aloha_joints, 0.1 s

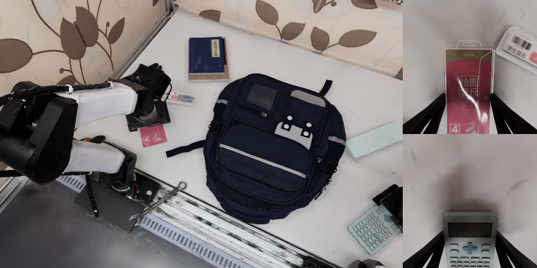R joints -16 78 34 -34 4 16, 224 -380 14, 19 -13 -97, -54 -84 0, 78. L joints -1 67 24 -32 -15 -41, 202 342 16, 27 25 -93, 67 -74 -1, 75. Camera -122 2 706, 44 22 -87, 43 -90 0
[-0.025, 1.161, 0.420, -0.558, -0.259, -0.723, 0.81, -0.281, 1.366, 0.599, -0.586, 0.071, 0.287, 0.83]

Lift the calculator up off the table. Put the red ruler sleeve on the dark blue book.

[-0.025, 1.143, 0.441, -0.596, -0.259, -0.723, 0.74, -0.278, 1.347, 0.616, -0.623, 0.080, 0.289, 0.69]
